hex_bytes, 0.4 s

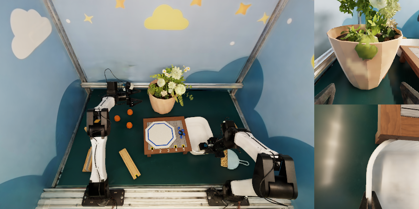R 290 827 342, -50 87 3, -11 -10 99, 7. L -105 749 698, 98 9 16, 16 -2 -99, 92. Camera 890, 1 77 64, 100 -2 0

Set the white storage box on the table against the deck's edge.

80A8008057EB7FB80EAC0800800800800800800000
